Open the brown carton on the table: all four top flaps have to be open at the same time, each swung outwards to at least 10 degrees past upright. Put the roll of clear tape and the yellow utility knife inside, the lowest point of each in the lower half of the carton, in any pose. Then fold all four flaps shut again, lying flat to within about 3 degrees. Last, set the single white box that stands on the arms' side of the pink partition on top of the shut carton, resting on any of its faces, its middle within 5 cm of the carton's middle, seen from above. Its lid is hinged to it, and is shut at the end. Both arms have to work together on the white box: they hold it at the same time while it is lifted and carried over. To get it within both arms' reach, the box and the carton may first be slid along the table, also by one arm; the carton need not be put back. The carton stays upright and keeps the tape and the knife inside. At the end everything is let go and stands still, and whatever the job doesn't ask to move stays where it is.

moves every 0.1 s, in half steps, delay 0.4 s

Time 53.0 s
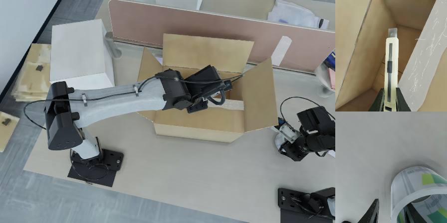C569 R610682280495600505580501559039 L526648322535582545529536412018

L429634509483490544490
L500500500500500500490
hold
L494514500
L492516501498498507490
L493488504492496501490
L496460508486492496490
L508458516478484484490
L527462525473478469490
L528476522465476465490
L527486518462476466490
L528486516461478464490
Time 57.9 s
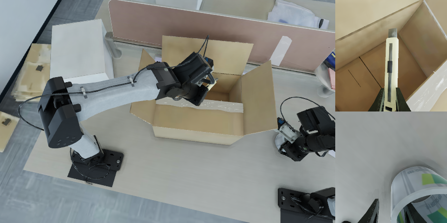C569 R610682280495600505580501559039 L527652323550583524573474437018

L501374453498492482490
L496386444498490482490
L495394441496490482490
L488418432495488485490
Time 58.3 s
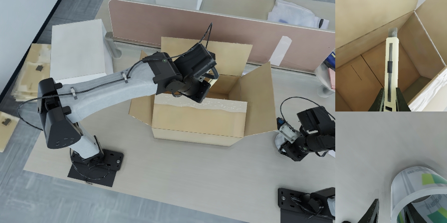C569 R610682280495600505580501559039 L527642320550584523574473438018

L484436432496486487490
L481450430494486489490
L479460431494486489490
L481474435495484491490
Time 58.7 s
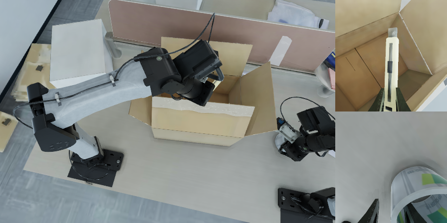C569 R610682280495600505580501559039 L527631311552583520574467442018

L481484437495484491490
L484496446494482494490
L486502458496482493490
L488500470498484494490
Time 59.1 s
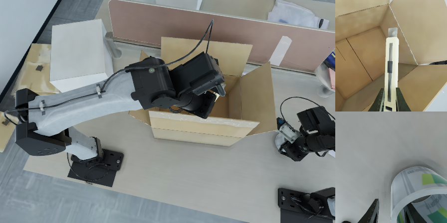C569 R610682280495600505580501559039 L527626298555582518575461446018

L490492495501486496490
L492480513503490495490
L493478523504492494490
L495478525507494496490
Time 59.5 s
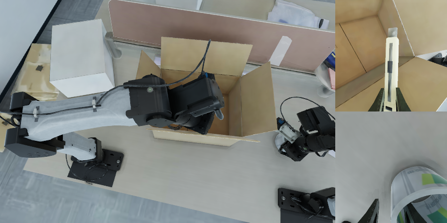C569 R610682280495600505580501559039 L526630290554583516578459452018

L498478526505496496490
L499478523505498496490
L501478523505498496490
L506478517505500496490
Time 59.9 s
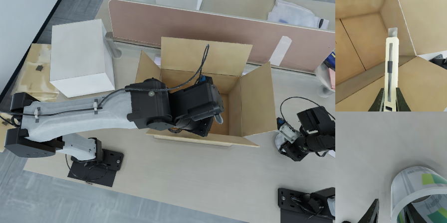C569 R610682280495600505580501559039 L525631290553583517579459455018

L506478511505502496490
L506478506505502496490
L506478504505502496490
L506478504504502494490
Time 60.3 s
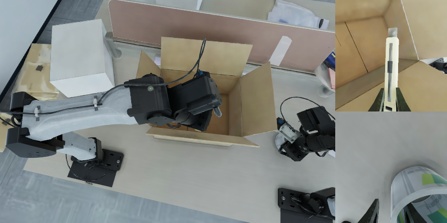C569 R610682280495600505580501559039 L525631294552583519581459457018

L506478504504502494490
L503482503
L503484503
L501490502
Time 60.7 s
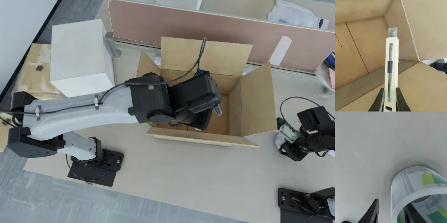C569 R610682280495600505580501559039 L525631294552583519581459457018

L499496503
hold
hold
hold
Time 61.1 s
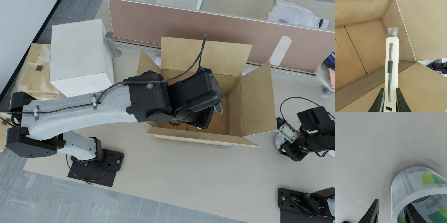C569 R610682280495600505580501559039 L526628295554582519579458456018

hold
L494526515501506510490
L490554527504512518490
L486580534504520526490
L489576518501518523490
L485582513500524525490
L482584514500526525490
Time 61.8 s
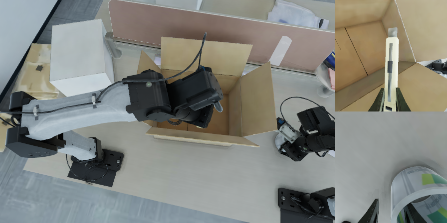C569 R610682280495600505580501559039 L525629298553582521579460454018

L476596523499528528490
L483580512497522524490
L480580511499526523490
L475582513499530523490
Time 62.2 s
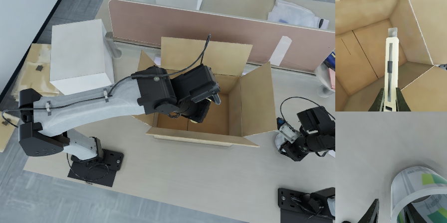C569 R610682280495600505580501559039 L523637302546586519579469448018

L471586516500528525490
L469594514501530527490
L470598512501532527490
L471588509500530525490
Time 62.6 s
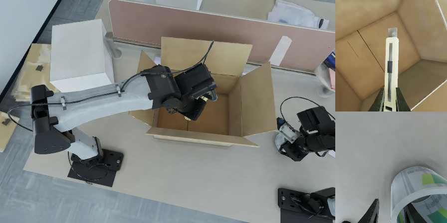C569 R610682280495600505580501559039 L520647307539591516577478440018

L471594507504532526490
L474592504506532523490
L473588501506528523490
L477580499504518518490
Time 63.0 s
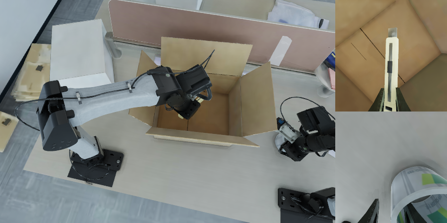C569 R610682280495600505580501559039 L516658311530594514570488430018

L483570499503510510490
L484564497501506508490
L481558494499502509490
L481548494497500509490
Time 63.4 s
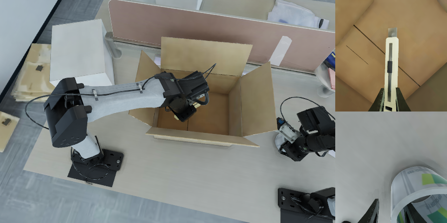C569 R610682280495600505580501559039 L514670313524596514559497419018

L484544495498500507490
L486542496
L484544495498500507490
L483546493496500508490
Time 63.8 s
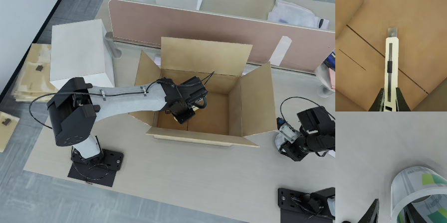C569 R610682280495600505580501559039 L514676313525596515557498418018

L485544492497500505490
L485540492498500507490
L482536491496500508490
L483530493496498508490
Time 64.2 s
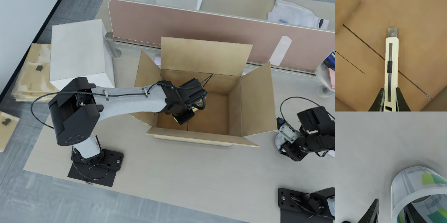C569 R610682280495600505580501559039 L515678314526595516557498418018

L482528491496498508490
L482528491496500508490
L482528491496498508490
L482526491496498508490
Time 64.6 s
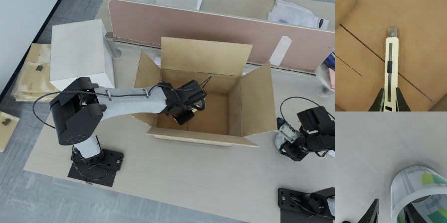C569 R610682280495600505580501559039 L515680314527595516557498418018

L487522494496498508490
L488518496497500505490
L488518496497500505490
L490516495497500505490
L490512495497500505490
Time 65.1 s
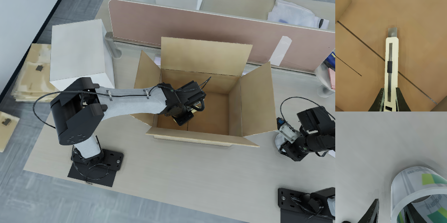C569 R610682280495600505580501559039 L514681314526595516557498418018

L491510497
L492506496
L495502497
hold
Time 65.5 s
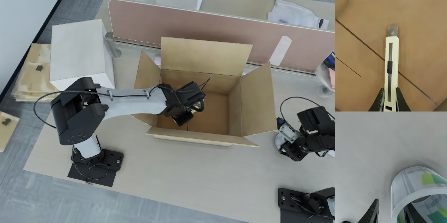C569 R610682280495600505580501559039 L514682314526595516557498418018

hold
R500500500500498500460 L500498500500500500529
R500500500500498500460 L500498500500500500529
R499500498501500502484 L503496501500500500521
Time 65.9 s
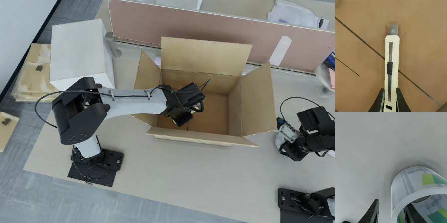C569 R610682280495600505580501559039 L513684313525596515557498418018

R497502499499500503490 L513486506
R497502499499500503490 L513484506503500495500
R497500499501500502490 L513484506503500495500
L520472508503500491500
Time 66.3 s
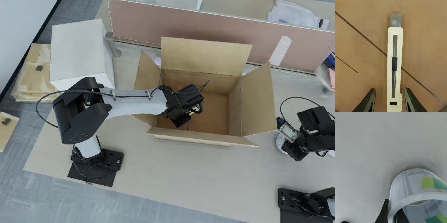C569 R611682280496600506580500559010 L511685312521597514557499418045

L525456513506500487500
R496492506503500503490 L525434511506500487500
R495482510505500503490 L520414510506500485500
R496468512508500504490 L518392509508500485500
R494454515510500505490 L517378507508500485500
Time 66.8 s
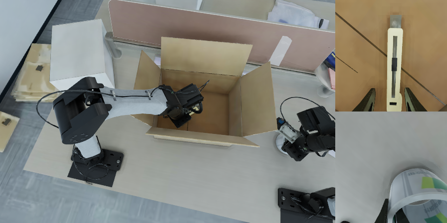C569 R611682280496600506580500559010 L512684313522596514557499418045

R494450521512500504490 L516396505508500485500
R495426525513500502490 L504382507506510492500
R500406519513500500490 L485364507502518499500
R487376523513506506490 L478340516504524494500
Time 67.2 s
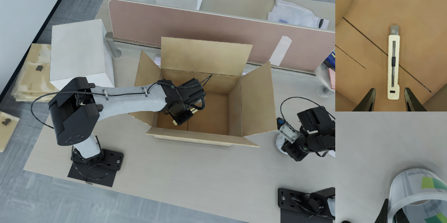C569 R610681278495600504580502559010 L512674313522596514557499418045

R473358532514514512490 L475332519506526485500
R462352538516518516490 L459338516506526479500
R455352536516520518490 L451346512506526475500
R451354531518518517490 L437356508507526470500
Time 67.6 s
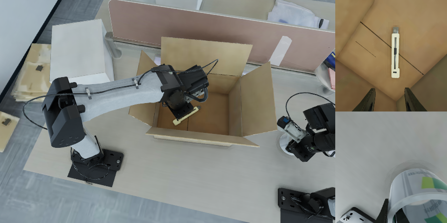C569 R610670278494600503580503559010 L508657315518598513554501416045

R449358529520518515490 L430362506508526468500
R445358531524516515490 L418374502512526467500
R443360531526514517490 L413382499516528465500
R446380528526512515490 L420414493515528470500
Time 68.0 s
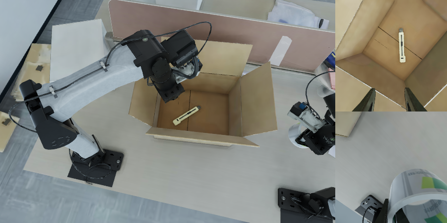C569 R605650282487599509583506555010 L500637319522597512549500413045

R451400524523512511490 L429440490514528472500
R457414523520510510490 L436462485511530477500
R473436519516510505490 L460478481507526483500
R471438522518510505490 L465500484505526484500
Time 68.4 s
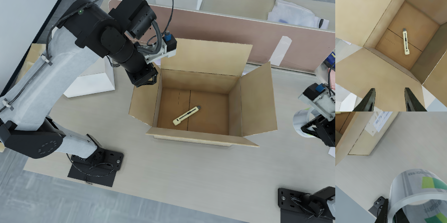C569 R593625287478595523584507553010 L481618323536592516544498410045

R464436525519510506490 L458518488505526482500
R453428530522510510490 L446526495504524480500
R466440526520510508490 L466516492506524481500
R460446526518510509490 L490530489507524477500
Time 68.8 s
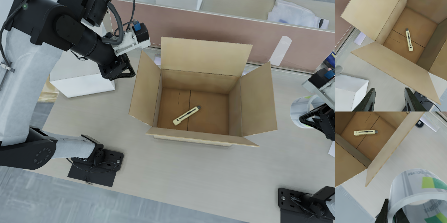C569 R585616289472591529584509553010 L470614324544588518539499408045

R448448528518510509490 L502550487503520472500
R435448532516508511490 L501564491500516468500
R451458529513510508490 L508548491499514471500
R451470529511512507490 L535538486499512471500
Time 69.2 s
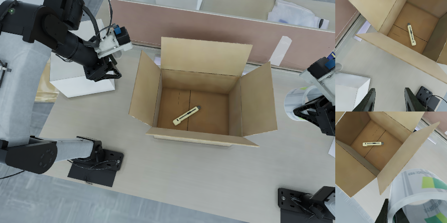C569 R578609291467588535583509554010 L460620326548586515536497407045

R442478529509510508490 L561536482499508471500
R430484531507510508490 L573542474493504471500
R446488528504510507490 L566530470489500474500
R447498526502512506490 L544510475489498478500
